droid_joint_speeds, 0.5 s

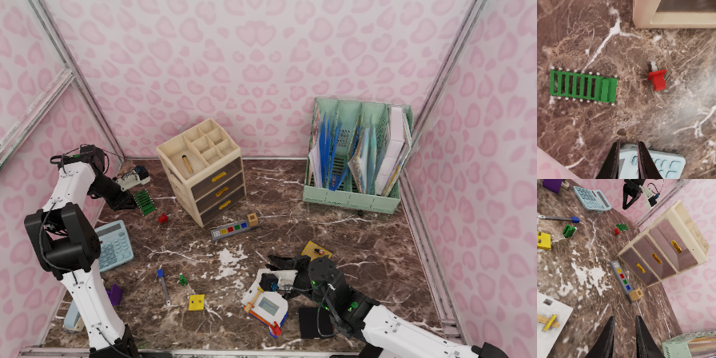R joints 48 54 20 15 -4 -47, 215 -54 180, 58 74 -33, 70 -25 67, 22. L joints 19 126 112 -70 16 65, 442 406 112, 18 -22 -96, -74 -68 2, 18. Camera -103 -57 912, 63 2 -77, 1 -100 -1

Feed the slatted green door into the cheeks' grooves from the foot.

[-0.22, 0.21, 0.02, 0.23, -0.41, -0.36, 0.76, 0.02, 0.29, 0.25, 0.06, 0.03, 0.15, 0.80]
